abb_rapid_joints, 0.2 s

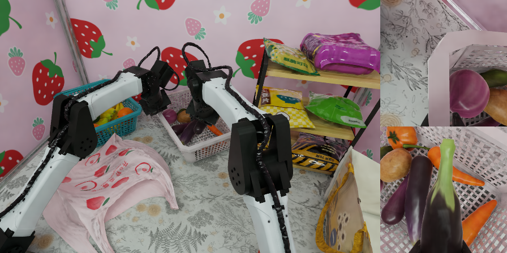R joints 30 134 130 -56 14 41, 513 -49 137, 54 4 -84, -20 -96 -18, 32. L joints -20 148 146 -59 -19 -58, 584 148 95, 53 14 -83, 60 -76 26, 18. Camera -106 -143 615, 75 18 -63, 23 -97 0
T_ROB_R: MoveAbsJ [30.0,134.2,130.4,-56.4,13.7,41.3], vmax, fine, tool0;
T_ROB_R: g_MoveTo 31.7;
T_ROB_L: MoveAbsJ [-20.3,148.4,146.1,-59.0,-18.5,-57.7], vmax, fine, tool0;
T_ROB_L: g_MoveTo 17.6;

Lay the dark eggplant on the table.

T_ROB_R: MoveAbsJ [29.3,132.0,127.3,-52.1,13.0,40.3], vmax, fine, tool0;
T_ROB_R: g_MoveTo 21.6;
T_ROB_L: g_MoveTo 12.9;
